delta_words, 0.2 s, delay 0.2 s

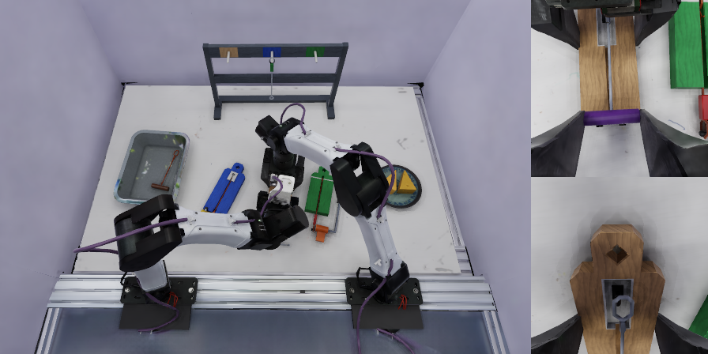R 43 947 464, 3 100 8, 99 -2 -16, 72. L 28 909 363, 16 59 79, 98 0 -19, 55. Camera 966, -1 89 46, 100 1 0

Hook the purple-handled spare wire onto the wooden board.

R down 2 near 5 tipnear 1 cw 1 tipleft 1 close 41 L left 1 down 15 near 1 tipnear 2 close 40
